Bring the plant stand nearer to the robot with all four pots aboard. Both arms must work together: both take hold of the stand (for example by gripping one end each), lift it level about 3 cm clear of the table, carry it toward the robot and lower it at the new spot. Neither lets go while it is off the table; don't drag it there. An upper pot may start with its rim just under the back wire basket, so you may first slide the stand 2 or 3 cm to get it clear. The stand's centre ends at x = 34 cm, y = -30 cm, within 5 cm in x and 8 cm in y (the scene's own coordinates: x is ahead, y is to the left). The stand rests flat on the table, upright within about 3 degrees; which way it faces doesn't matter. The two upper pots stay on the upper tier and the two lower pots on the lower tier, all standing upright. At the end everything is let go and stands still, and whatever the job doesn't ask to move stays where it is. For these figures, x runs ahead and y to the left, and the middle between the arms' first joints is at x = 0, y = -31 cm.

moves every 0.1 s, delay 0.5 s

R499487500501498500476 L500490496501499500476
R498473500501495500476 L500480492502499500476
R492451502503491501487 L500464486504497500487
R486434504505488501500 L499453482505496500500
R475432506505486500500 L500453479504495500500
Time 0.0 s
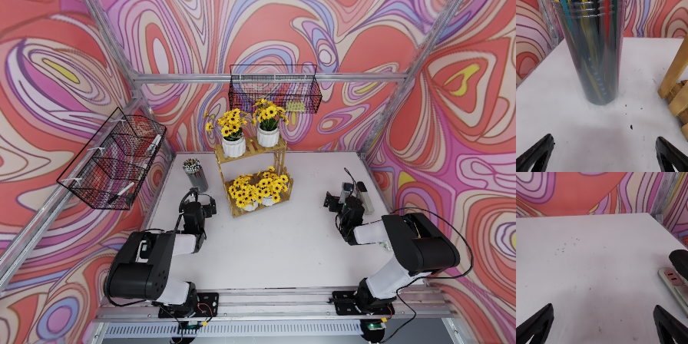C550 R598687366517534593598498483093 L436686358480538590598506519094

R467440505502484500500 L499457478501494500500
R458452504499484499500 L501459481500493500500
R449458505498483499500 L502457483500493500500
R441462506500484499500 L506456486501493500500
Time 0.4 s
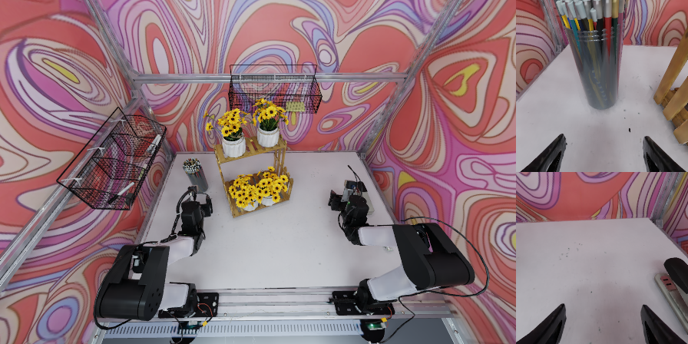C550 R597679366514532594599499486070 L437678356480534592598505519071

R440464507501485500500 L509456487501492500500
R438468509503486500500 L518461495501492500500
R438472512503487500500 L524465501502491500500
R437480516503488500500 L528478511503490500500
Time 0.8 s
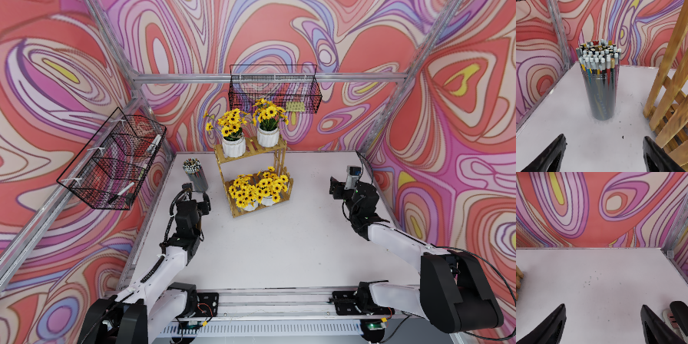C550 R588658369500525597600500499070 L439661351478527594598504522070

R437484518503488500500 L530488517504488500500
R442487521504491500500 L528496521504488500500
R446489524505493501500 L527492522507489498500
R457491524505497501500 L520487520509491497500
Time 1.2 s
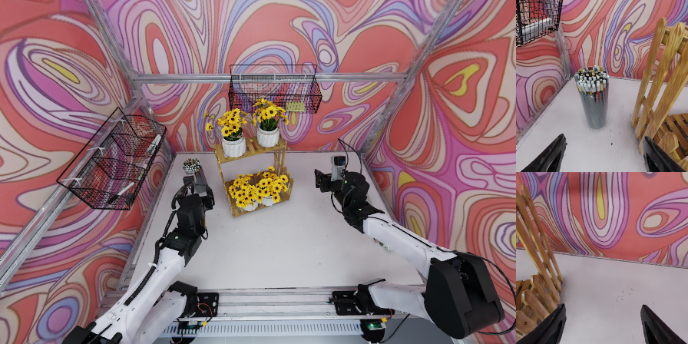C550 R568647371483523596598500518070 L446646349477523594597502523070

R466491525506499501500 L516485517509492496500
R479488521506501502500 L510485512508494496500
R487486518506501502500 L508486509507495496500
R492484511506501502500 L503487505506496497500
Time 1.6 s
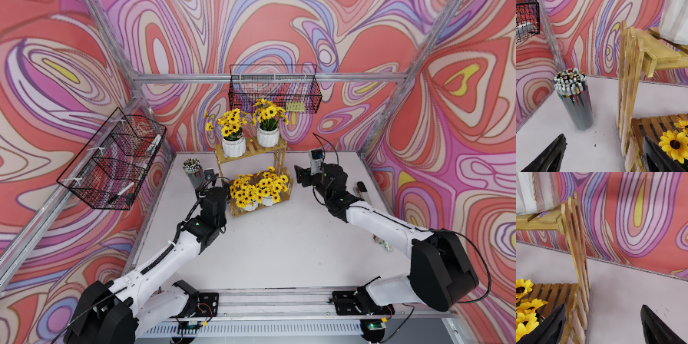C550 R547646377470524592595500531070 L460647355473525593596507526070

R494483507506501502500 L501488504505496497500
R495483505505501502500 L500488502504497498500
R495484504505500502500 L500489502504497498500
R495484504505500502500 L500490502503498498500
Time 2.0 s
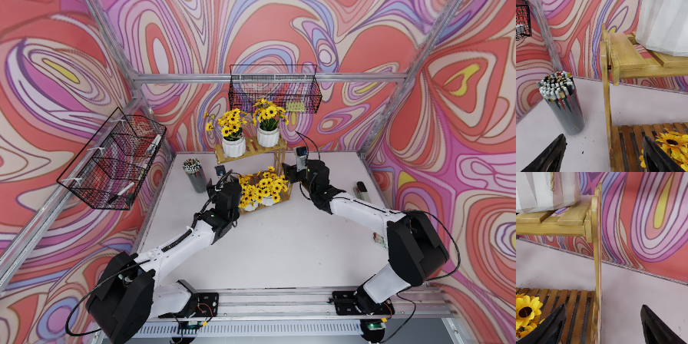C550 R537650383467525591594499534070 L466648360469522593595506530070

R495486504505500502500 L500490502503498498500
R495486504505500502500 L500490502503498498500
R495486504505500502500 L500490502503498498500
R495487503504500502500 L500491502503498498500
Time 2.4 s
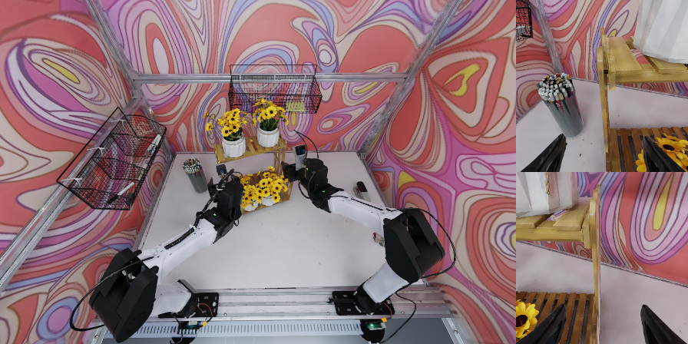C550 R537649385468524592594499533070 L467647361468521593595504532070

R495487503504500501500 L500491502503498498500
R496488503504500501500 L500491502503498498500
R496489503503500501500 L500491502503498498500
R496490503503500501500 L500491502503498498500
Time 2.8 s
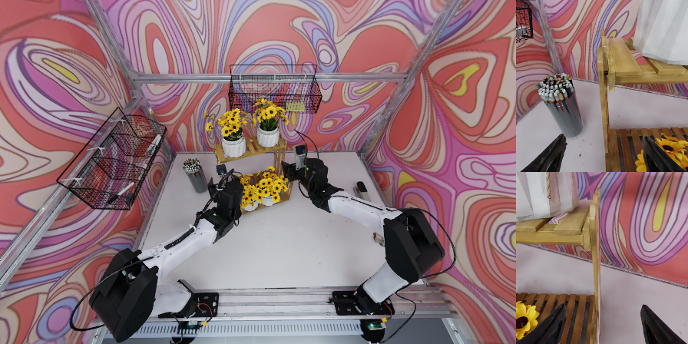C550 R537649385468523592594499533070 L467647361468520593595504532070

R496491503503500501500 L500492501503498498500
R497491502 L499495501
R497492502 L500498500
R497491502
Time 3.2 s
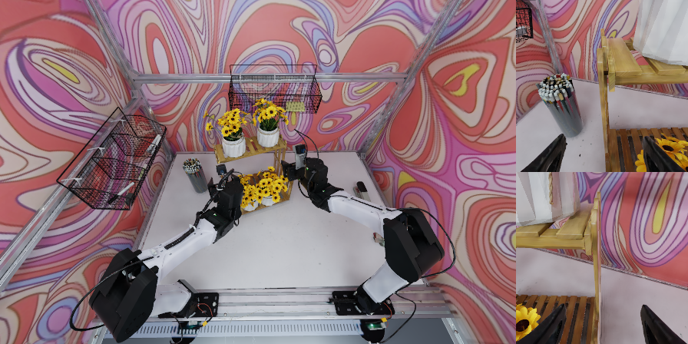C550 R537648385468522592594499533070 L467647361468520593595504532070

R497491502
R497491502
R497491502
R497491502
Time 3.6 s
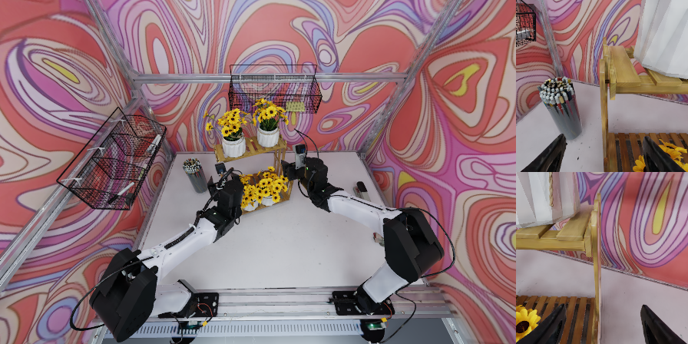C550 R536648385468522592594499533070 L467645361467519593594501533070

R497492502
R498494501
R499498501
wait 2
R494500511500500500482 L496500511500500500482
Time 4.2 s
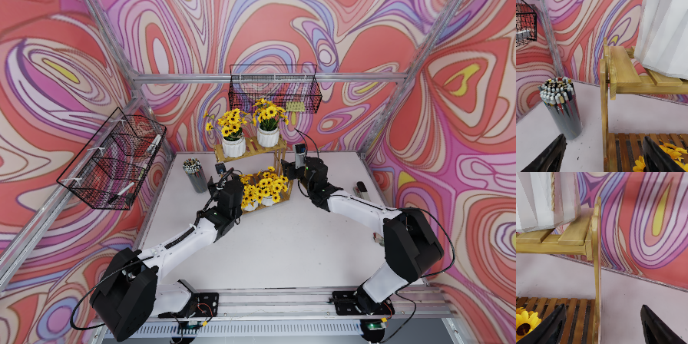C550 R536647386468521592594500533070 L467645361467518592594501534070

R489499522500501500482 L492501523500501500482
R486500530500501500472 L490501531499501500472
R486504531499501499481 L487502535499502501481
R491507522497501498474 L493500527499504501474
